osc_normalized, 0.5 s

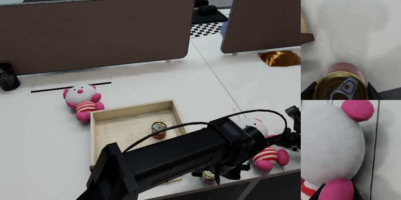R 283 -414 45, 50 62 -60, 14 -75 -65, 27. L 220 -183 32, 27 -7 -96, -24 -97 1, 53. Camera -38 35 598, 72 -11 -69, -15 -99 0

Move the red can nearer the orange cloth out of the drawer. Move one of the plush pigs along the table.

[0.000, -0.003, -0.002, 0.000, -0.001, -0.001, 1.00, 0.000, 0.000, 0.000, 0.001, -0.004, -0.001, 0.71]
